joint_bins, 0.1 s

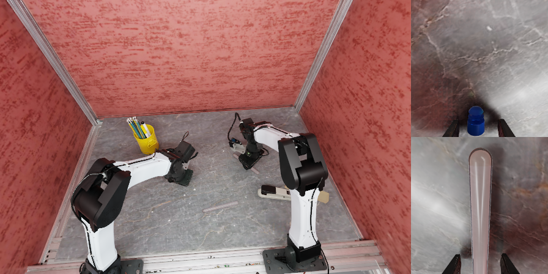R joints 11 121 85 -54 -1 -30, 379 -227 18, 0 -1 -100, 66 -75 1, 38. L joints -36 114 72 -35 -4 -13, 328 74 15, 21 -7 -98, -38 -92 -1, 38. Camera -72 -15 816, 62 -3 -79, -6 -100 -2

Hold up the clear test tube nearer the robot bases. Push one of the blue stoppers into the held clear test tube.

128 128 128 128 128 128 102 127 128 129 128 128 128 102
